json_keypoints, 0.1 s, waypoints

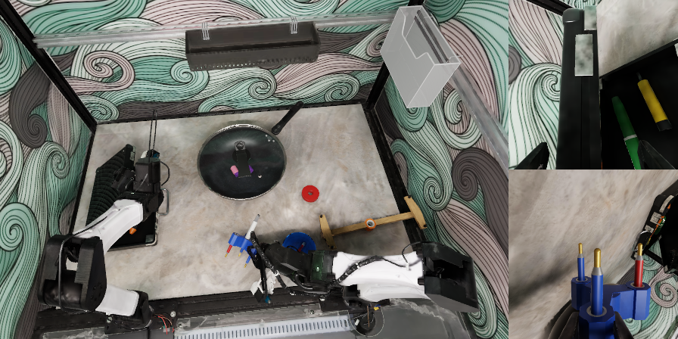R 135 -30 100, 50 61 -62, 1 71 70, 24. L 387 346 147, 63 62 -46, -2 -58 -81, 70. Camera -116 -31 968, 52 -2 -86, -9 -100 -3
{"right": {"points": [75.6, -103.2, 174.6, 135.2, -45.8, 85.0, 135.5, -14.7, 115.8]}, "left": {"points": [311.8, 271.5, 202.4, 386.7, 320.2, 110.5, 388.2, 372.6, 183.5]}}

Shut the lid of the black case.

{"right": {"points": [76.4, -102.8, 174.4, 136.3, -36.8, 93.4, 136.3, -22.6, 107.5]}, "left": {"points": [312.7, 270.8, 208.5, 388.8, 313.3, 108.7, 388.3, 379.2, 199.7]}}
